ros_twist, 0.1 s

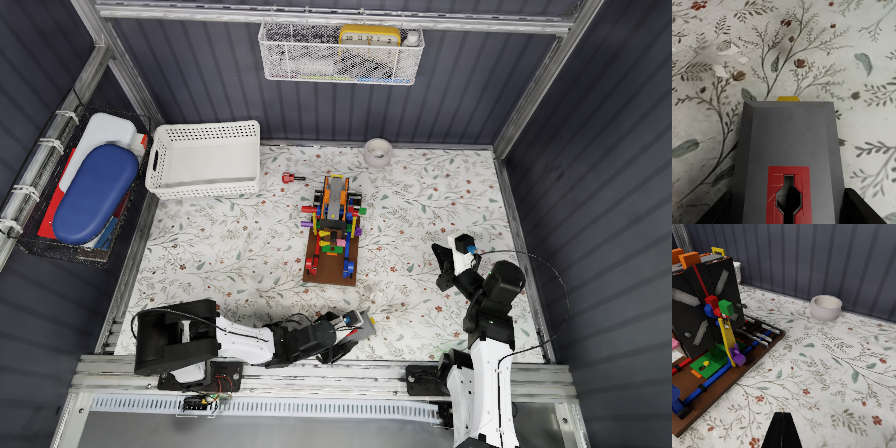R 271 -262 199, 84 49 -25, 50 -87 -1, 0. L 111 -56 18, 35 -68 -65, -89 -46 0, 64. Camera -100 -15 981, 48 -1 -88, 2 -100 2

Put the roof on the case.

right_twist: {linear: {x: 0.000, y: 0.000, z: 0.000}, angular: {x: 0.00, y: 0.00, z: 0.00}}
right_gripper: {position: 0.000}
left_twist: {linear: {x: 0.058, y: 0.018, z: 0.170}, angular: {x: 0.09, y: 0.06, z: 0.33}}
left_gripper: {position: 0.023}
